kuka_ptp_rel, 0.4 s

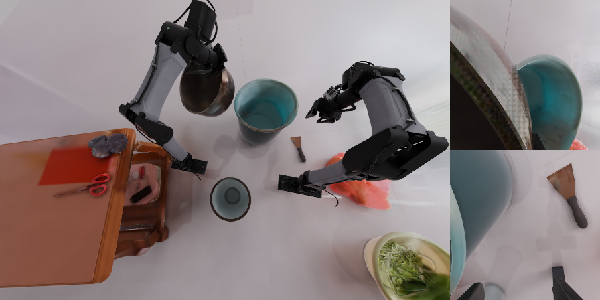R joints -4 95 86 -77 -11 9, 310 -296 350, 6 20 -98, -21 -96 -21, 56. L joints -22 97 116 -70 3 -54, 384 142 515, 55 -29 -78, 34 -78 52, 7. Camera -81 0 916, 27 15 -95, 20 -98 -10

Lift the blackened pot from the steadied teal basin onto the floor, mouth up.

R: PTP_REL {A1 -3.59, A2 0.57, A3 -10.85, A4 11.67, A5 2.50, A6 -10.04}
R: GRIP(56.3)
L: PTP_REL {A1 3.02, A2 -1.08, A3 -11.12, A4 4.67, A5 -0.02, A6 6.34}
L: GRIP(0.0)
